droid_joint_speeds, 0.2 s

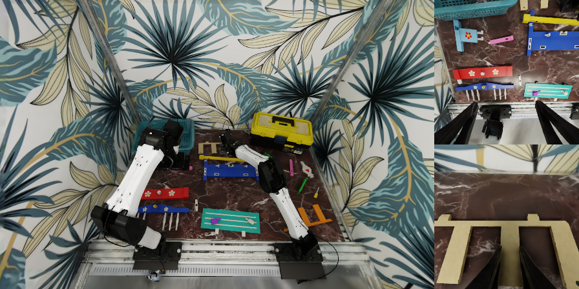R joints 31 152 127 -27 18 21, 575 -12 16, 65 4 -75, 7 -100 0, 30. L joints -17 86 98 -91 -3 -16, 269 234 261, 19 0 -98, -1 -100 0, 93. Camera -114 68 893, 63 -1 -78, 0 -100 2

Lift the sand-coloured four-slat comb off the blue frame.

[0.00, -0.01, -0.04, 0.09, 0.02, -0.02, 1.00, 0.00, 0.00, 0.00, 0.00, 0.00, 0.00, 0.00]
